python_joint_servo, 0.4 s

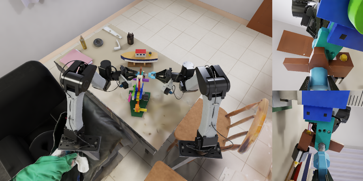R joints 10 124 52 61 -74 -107, 387 -80 104, 11 99 -6, -10 7 99, 10. L joints -17 124 53 63 61 80, 393 36 103, 20 -98 -8, -31 1 -95, 24. Camera -189 0 857, 53 3 -85, 5 -100 -1
right.servo_j([0.169, 2.168, 0.915, 1.063, -1.291, -1.859])
right.gripper.move(0.010)
left.servo_j([-0.293, 2.168, 0.917, 1.098, 1.073, 1.400])
left.gripper.move(0.024)

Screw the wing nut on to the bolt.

right.servo_j([0.171, 2.194, 0.898, 1.185, -1.276, -1.772])
right.gripper.move(0.000)
left.gripper.move(0.000)
